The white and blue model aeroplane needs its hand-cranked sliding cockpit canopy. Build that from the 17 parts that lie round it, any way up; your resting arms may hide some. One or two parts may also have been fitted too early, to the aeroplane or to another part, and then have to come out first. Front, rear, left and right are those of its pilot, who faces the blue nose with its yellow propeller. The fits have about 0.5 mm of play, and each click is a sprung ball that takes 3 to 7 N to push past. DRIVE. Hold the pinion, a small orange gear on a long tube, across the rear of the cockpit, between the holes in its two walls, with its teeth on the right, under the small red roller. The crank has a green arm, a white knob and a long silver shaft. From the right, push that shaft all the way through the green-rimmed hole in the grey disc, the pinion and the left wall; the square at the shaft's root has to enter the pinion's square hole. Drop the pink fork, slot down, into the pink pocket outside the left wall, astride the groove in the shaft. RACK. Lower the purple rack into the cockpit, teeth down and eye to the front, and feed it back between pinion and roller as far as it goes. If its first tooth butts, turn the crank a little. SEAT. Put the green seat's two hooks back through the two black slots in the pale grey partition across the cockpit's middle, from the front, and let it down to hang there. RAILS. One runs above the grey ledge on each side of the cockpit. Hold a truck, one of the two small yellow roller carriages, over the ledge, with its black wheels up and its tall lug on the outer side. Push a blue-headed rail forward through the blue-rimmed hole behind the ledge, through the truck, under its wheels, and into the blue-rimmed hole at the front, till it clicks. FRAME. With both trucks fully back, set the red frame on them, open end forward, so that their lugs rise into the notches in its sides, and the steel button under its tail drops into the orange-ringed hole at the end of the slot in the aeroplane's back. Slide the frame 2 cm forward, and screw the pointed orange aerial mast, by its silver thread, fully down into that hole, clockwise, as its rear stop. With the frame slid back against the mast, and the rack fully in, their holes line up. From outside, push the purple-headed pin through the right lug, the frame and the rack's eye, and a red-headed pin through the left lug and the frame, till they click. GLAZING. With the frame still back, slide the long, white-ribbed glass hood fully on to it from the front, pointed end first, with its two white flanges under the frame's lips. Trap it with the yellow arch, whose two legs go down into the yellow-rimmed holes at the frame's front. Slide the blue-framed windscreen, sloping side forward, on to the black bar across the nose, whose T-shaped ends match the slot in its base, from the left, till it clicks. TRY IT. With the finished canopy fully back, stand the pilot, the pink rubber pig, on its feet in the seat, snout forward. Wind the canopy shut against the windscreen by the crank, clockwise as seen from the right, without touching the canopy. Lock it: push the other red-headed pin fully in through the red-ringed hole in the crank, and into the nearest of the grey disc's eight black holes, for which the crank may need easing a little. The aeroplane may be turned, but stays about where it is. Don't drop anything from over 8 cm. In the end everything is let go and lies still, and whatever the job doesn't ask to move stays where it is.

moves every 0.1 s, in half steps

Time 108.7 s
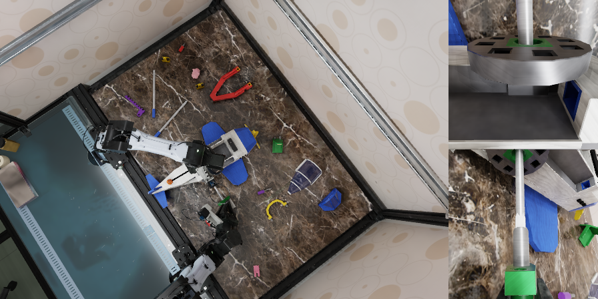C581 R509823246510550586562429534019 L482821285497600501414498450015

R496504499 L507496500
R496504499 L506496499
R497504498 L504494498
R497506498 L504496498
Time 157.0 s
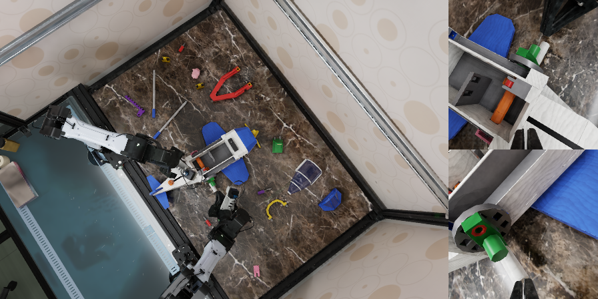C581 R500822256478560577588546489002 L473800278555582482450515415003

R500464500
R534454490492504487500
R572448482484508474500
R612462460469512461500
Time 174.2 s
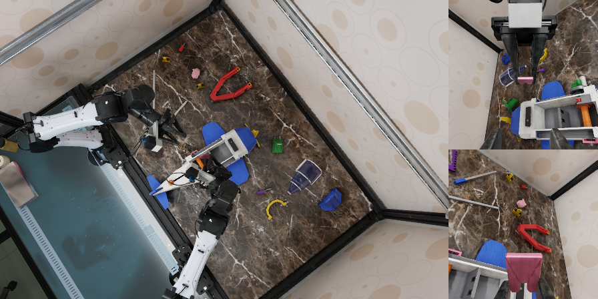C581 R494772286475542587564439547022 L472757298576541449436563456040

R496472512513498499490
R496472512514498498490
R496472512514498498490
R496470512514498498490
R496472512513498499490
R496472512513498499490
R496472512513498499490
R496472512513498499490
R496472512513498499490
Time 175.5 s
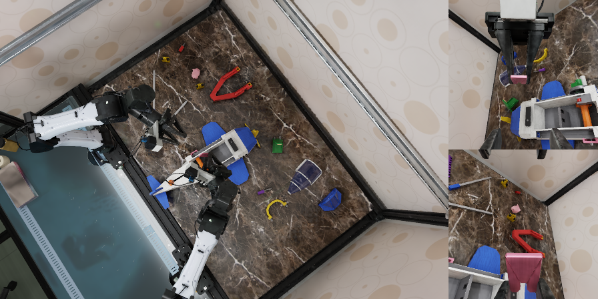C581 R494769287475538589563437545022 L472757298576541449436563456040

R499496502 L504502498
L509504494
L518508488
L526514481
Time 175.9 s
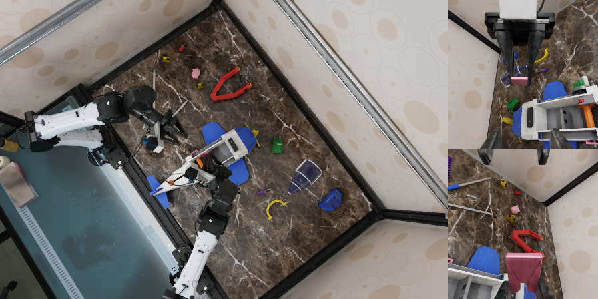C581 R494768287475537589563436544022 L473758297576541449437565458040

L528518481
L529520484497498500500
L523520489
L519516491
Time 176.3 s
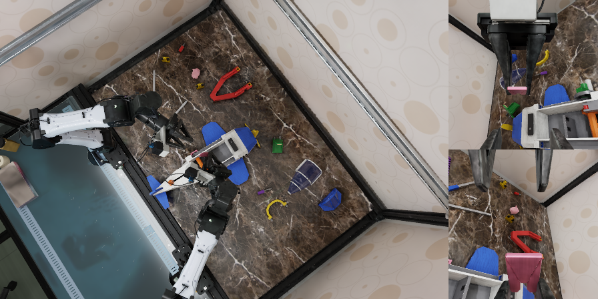C581 R493768287475537590563436544022 L477760294576541449437565458040

L512510494
L507508497
L503508500
L501510498
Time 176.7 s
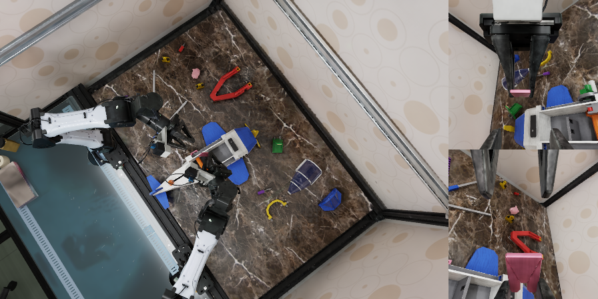C581 R493768287475537590563436544022 L478760294576540449438566458040

L500510497495498504500
L500512497497498505500
L500512497497498505500
L500510497
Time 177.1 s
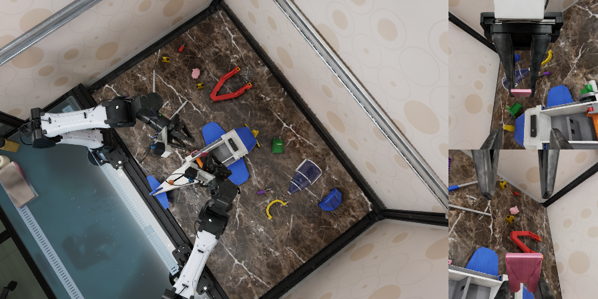C581 R493768287475537590563436544022 L479760294577540450438566458040

L500510497
L498510496
L498510496
L498510496
L498510496
L498510496
L500508497
L498506499
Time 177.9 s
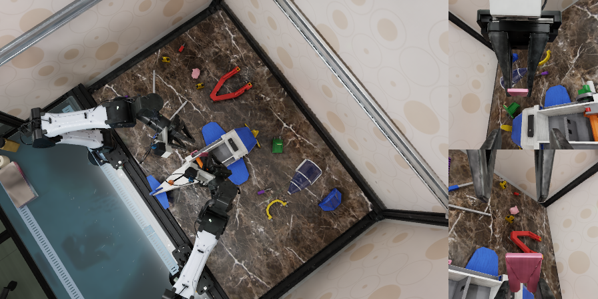C581 R493768287475537590563436544022 L478761294576540450437565457040

hold
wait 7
R500506500
R500512497499500502490
R501510498
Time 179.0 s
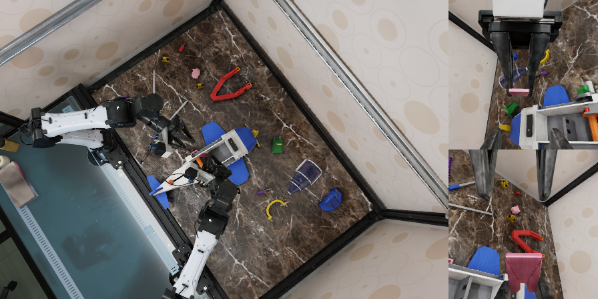C581 R493769287474537589563437545022 L478761294576541449437564456040

R500504500
R502496501
R502496501
hold
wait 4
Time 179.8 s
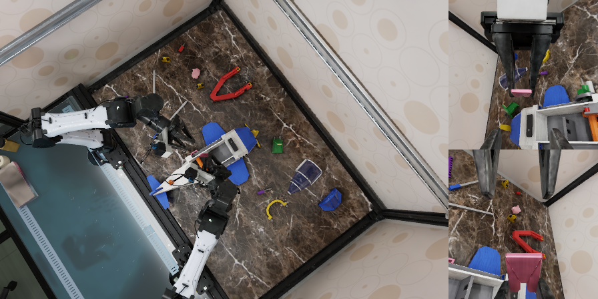C581 R493769287474537589563436545022 L478761294576541449437564456040

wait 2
L505500496
L507502493498502499500
L517504487497504498500
L526508481
L533510474496506499500
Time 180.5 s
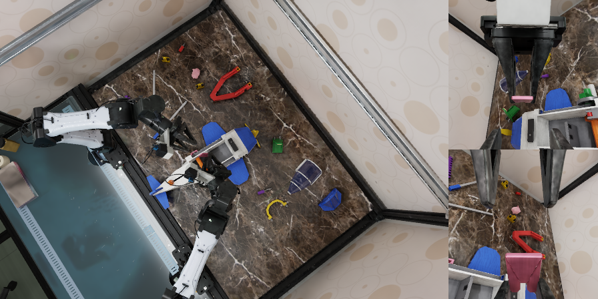C581 R493769287474537589563436544022 L480761292576539448437564457040

L537510472497506498500
L536506477495504497500
L534502480496502495500
L528498485
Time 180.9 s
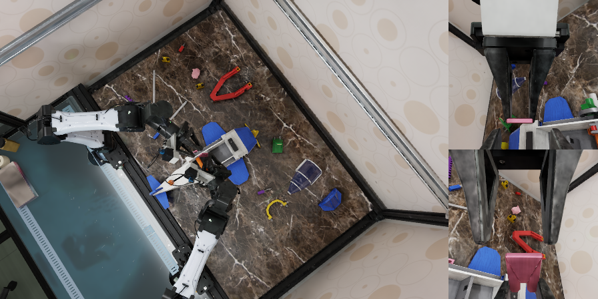C581 R493769287474537589563437544022 L485763288574538445436564457040

L523498489
L516500494
L511500498
L507500500
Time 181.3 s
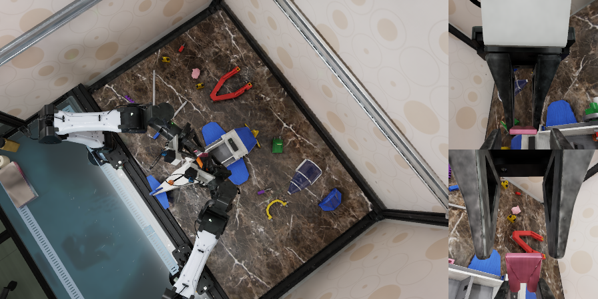C581 R493769287474537589563437544022 L486763287575536444437564457040

L507500500
L506502499
L506502499
L506502499
L506502499
L506502499
L506502499
hold
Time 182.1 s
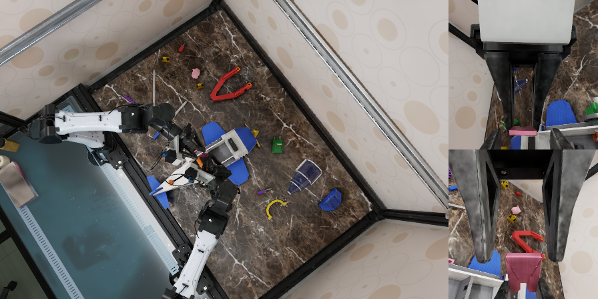C581 R493769287474537589563437544022 L487764287575537445436564457040

hold
L502494501
L500494500
L500494500
L500494500
L500494500
L500494500
L500494500
L500494500
L500494500
L500494500
L500494500
L500494500
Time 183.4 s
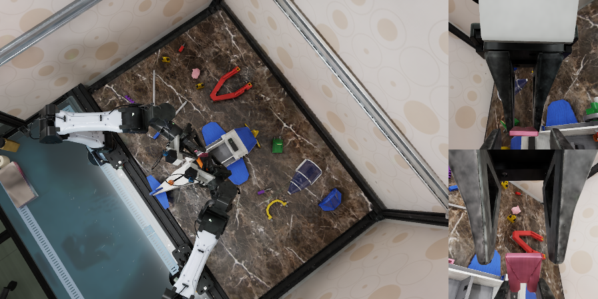C581 R493769287474537589563437544022 L487764287575537445437564457040

hold
hold
L500500500500502500461
L500500500500502500461
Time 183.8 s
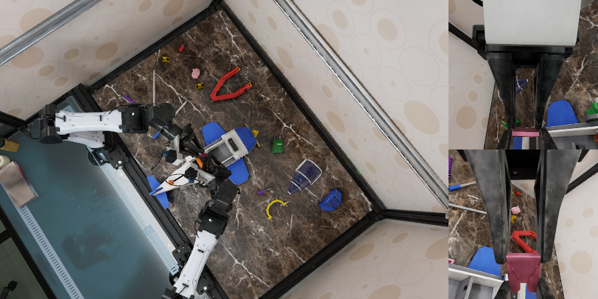C581 R493769287474537589563437544022 L487763287575537445437564457021

L500500500500502500480
L500500500500502500480
L500500500500502500480
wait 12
R500500500498500499514
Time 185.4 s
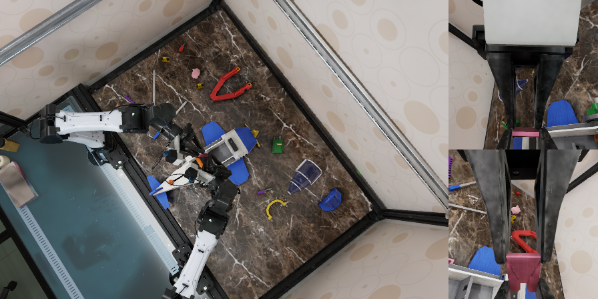C581 R493769287474537589563437544022 L487763287575537445436564457021

R500500500498500499512
R500500500498500499511
hold
L503502507
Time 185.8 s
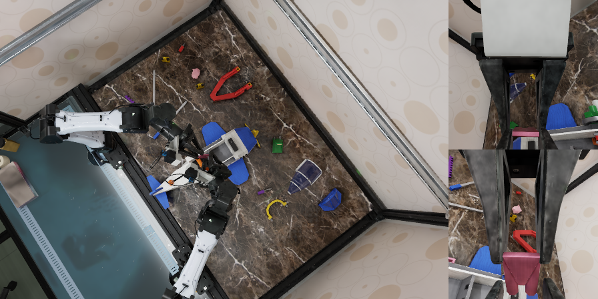C581 R493770287474537589563437545033 L487763285573536442436564458021

L503502507
L503502507
L504504505
L504502505
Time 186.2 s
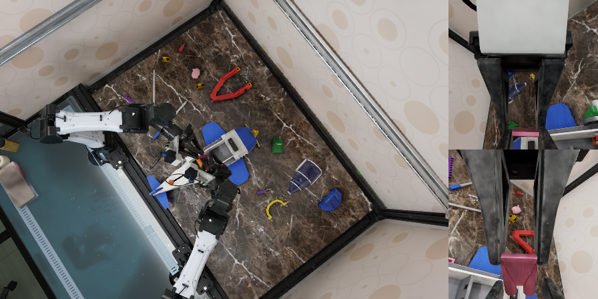C581 R493769287474537589563437545033 L487763285573536442436564458021

L504504505
L503504507
L503502507
L504504505
L502504504
L504504505
L503502507
L503502507
L503502507
L504504505
L504502505
L504504505
L503502507
L503504507
L504502505
L502502504
L504504505
L503504507
L503504507
L503502507
L504504505
L502502504
R503498492 L502502504
R506494485 L503502507
R509486467 L503502507
R512478449 L504504505
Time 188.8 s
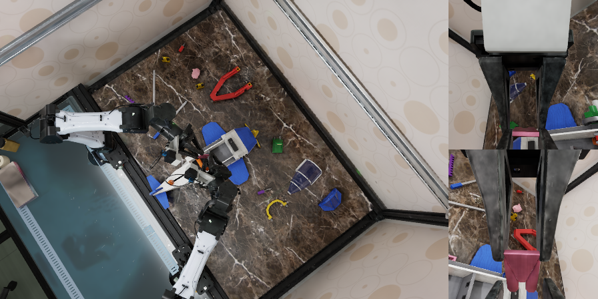C581 R494769285475538589563437545033 L487763285573536442436564458021

R514472439 L502502504
R513476438 L504502505
R505490449 L503502507
R500500458497494505500 L503504507
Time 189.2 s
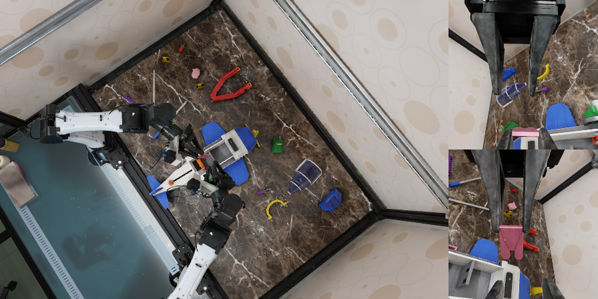C581 R497763278477537590563435543033 L487763285573536442436564458021

R497506473497494505500 L504504505
R497506480 L502502504
R495506487 L504502505
R497504488 L503502507
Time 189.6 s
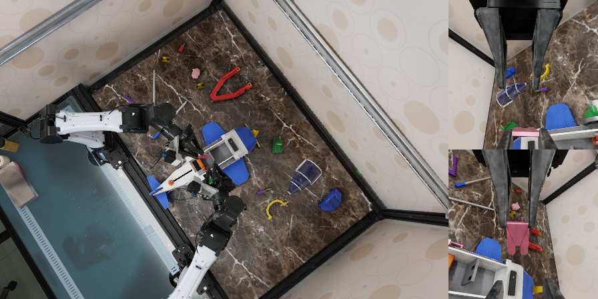C581 R496764276475537589563436544033 L487763285573536442436564458021

R498502489 L503504507
R498502489 L503502507
R500502490 L502502504
R500502490 L502504504
R500500490 L502504504
R500502490 L503504507
R500502490 L503504507
R500502490 L503502507
R500502490 L502502504
R500502490 L504504505
R499502492 L504502505
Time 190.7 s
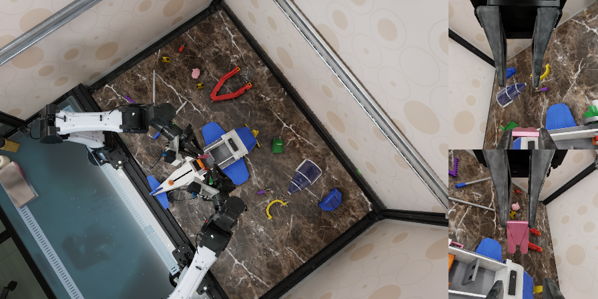C581 R497763276474537589563436544033 L487763285573536442436564458021

R497504493 L503504507
R498508496 L503504507
R500508497 L503504507
R500508497 L502502504
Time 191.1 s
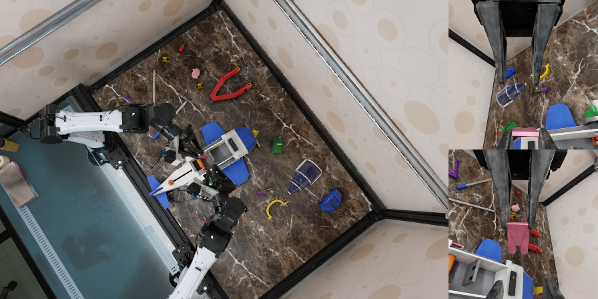C581 R496763275474536589563436544033 L487763285573536442436564458021

R500508497 L502502504
R500508497 L502502504
R500508497 L501502506
R500508497 L502502504
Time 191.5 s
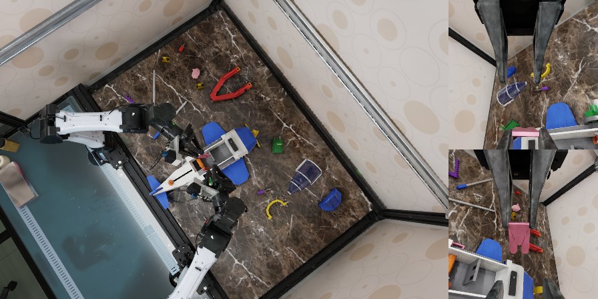C581 R496763275474537589563436545033 L487763286574536443436564458021

R500508497 L502502504
R500508497
R500508497
R512508494494510505500 L495516507499496509490
R525510489489516509500 L490530510497496518490
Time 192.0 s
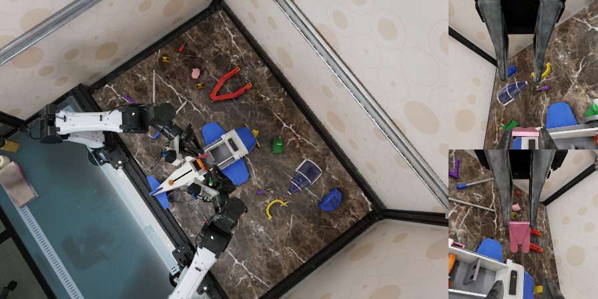C581 R497763275474537589563437544033 L487763286574537443436564458021

R554510477480534520500 L479562519494494540490
R577510469473550527500 L470590528490494559490
R592504450469566537500 L462616536487492577490
R598494439468576541500 L450634535483494589490
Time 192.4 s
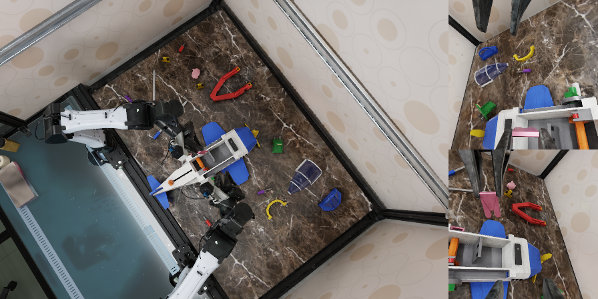C581 R508766269489546588580451535033 L485775291565553446424545452021

R596498421469584544500 L436640531480496594490
R589504411467586546500 L430638526477496594490
R583516402468588548500 L437612512480498569490
R579520397468590548500 L450582498486502544490
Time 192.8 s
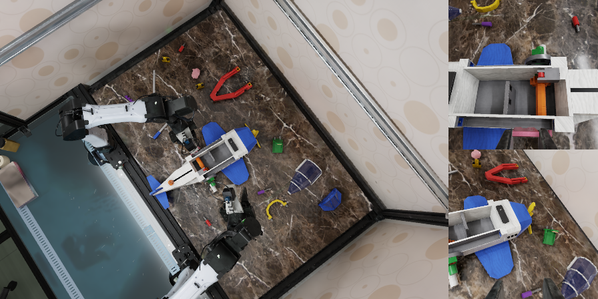C581 R521766255513558580596473504033 L480795297543571444416509447021

R574526390469592547500 L464548489489504522490
R567528386470592545500 L471538489491504513490
R556530378474594543500 L475534490491502513490
R548530372475596541500 L480530490490502510490
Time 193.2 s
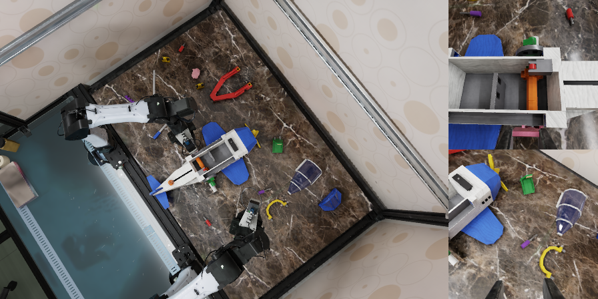C581 R531770238530573561593493463033 L478798297539572443415505447021

R533524378478588534500 L484522491491502509490
R523518389480580528500 L484518491491502506490
R514508412486564520500 L484516491493502507490
R508504430488550513500 L483516490493502507490
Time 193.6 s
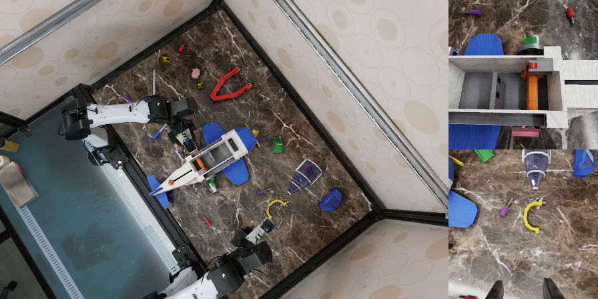C581 R534774223537583541574501433033 L478799297540572443415505447021

R506496457493534507500 L483516490491502509490
R507492476494520501500 L483516490491502509490
R508488489497512498500 L481516492491502509490
R510486493498508496500 L481516492491502509490
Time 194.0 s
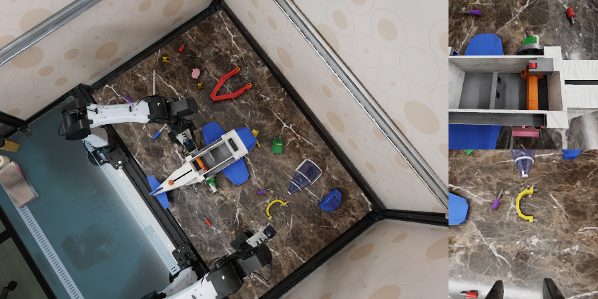C581 R533775220537586536568502426033 L478799297540572443415505447021

R510486493499508494500 L483516490491502509490
R511486495499506494500 L483516490491502509490
R511486495499506494500 L481516492491502509490
R511488495499506494500 L481516492491502509490
R511488495499506494500 L483516490491502509490
R511488495499506494500 L483516490491502509490
R511488495498506496500 L483516490491502509490
R511488495498506496500 L481516492491502509490
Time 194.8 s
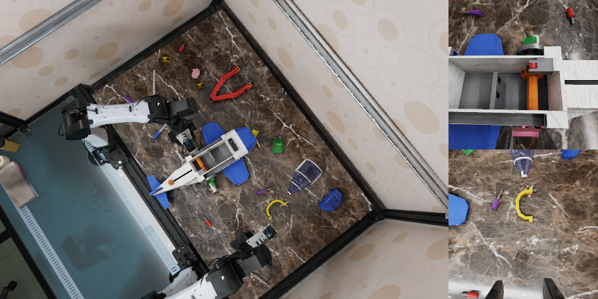C581 R534775219538585536567502426033 L478799297539572443415505447021

R510488497498504496500 L481516492491502509490
R510490497 L484514491493502507490
R508492499 L486510492493502507490
R508492499 L486510492494502505490
R508494499 L486510492494502505490
R508494499 L486510492494502505490
R508494499 L486510492494502505490
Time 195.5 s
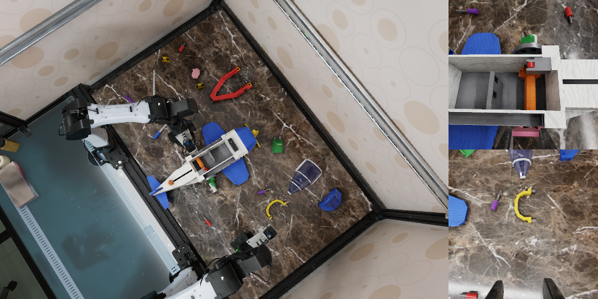C581 R534774219538585536567501425033 L477800296539572442415504447021

R508494499 L487508493494502505490
R508494499 L489506495494502505490
R508494499 L492504497
R506496499 L493504500
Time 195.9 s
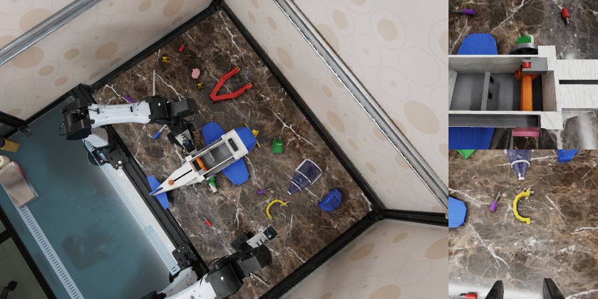C581 R534773219539585535566500425033 L477801296538571441415502448021

R506500499 L493502500
L491502499
L492502497
L494502498
L494502498
L494502498
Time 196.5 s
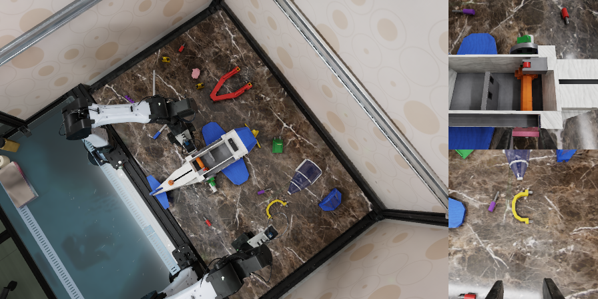C581 R535773219539585535566500425033 L477801296538571441414502448021

L494502498
L494502498
L494502498
L496500499
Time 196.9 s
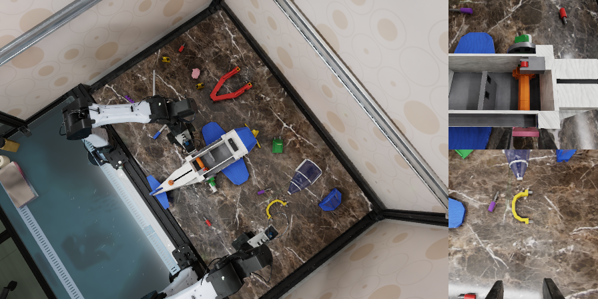C581 R535773219540585534566500425033 L476801296536571440414500448021

hold
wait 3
L499504502
L500508500
L499514502
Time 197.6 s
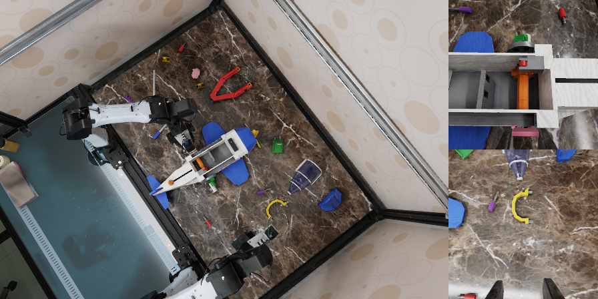C581 R535773219539585534566500425033 L475801296536571440414499448021

L502520501
L503522502
L505518503
L505516503
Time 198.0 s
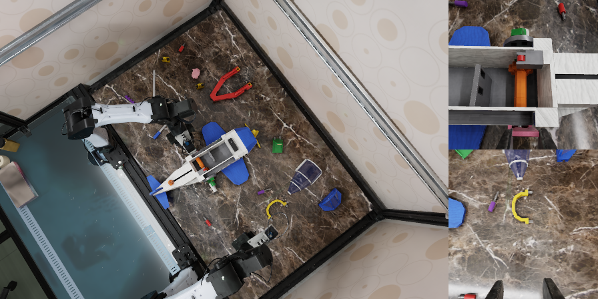C581 R535773219539585534566500425033 L475804296535572440415498448021

L506516502
L506520502501500498490
L506520502
L504518501
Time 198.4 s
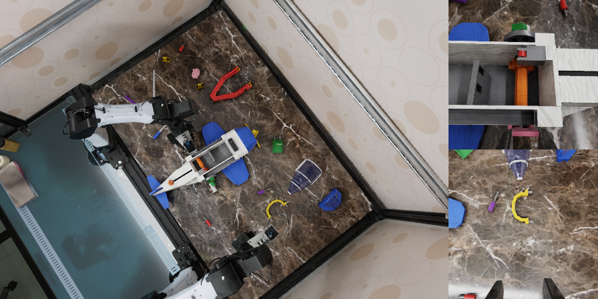C581 R535773219539585534566500425033 L475807296535572440415498448021

L503510502
L503506502
L506504502
L504504501
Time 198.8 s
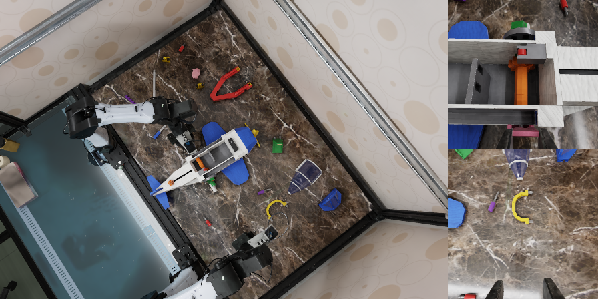C581 R535773219539585534566500425033 L475807296535572440415498448021

L504504501
L504504501
L502504501
L502504501
L502504501
L503504500
L503504500
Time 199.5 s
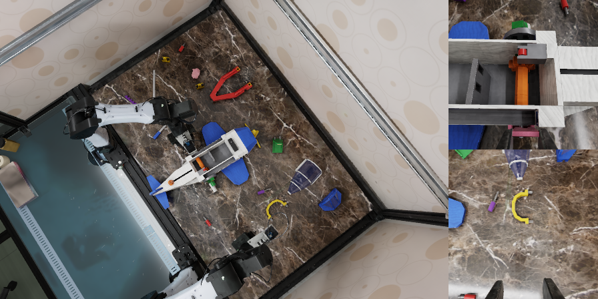C581 R535773219539585534566500425033 L475807296535572440415498448021

hold
hold
hold
hold
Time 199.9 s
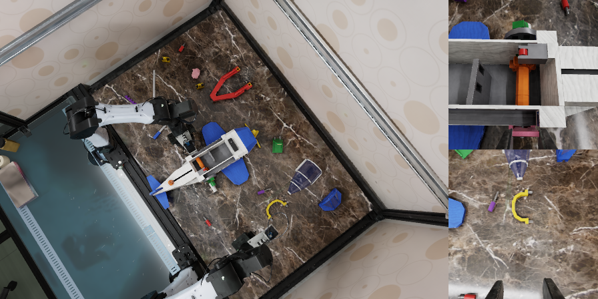C581 R535773219540585534566500425033 L475808296535572440415499448021

hold
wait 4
L502500501
L502500504
L502500504
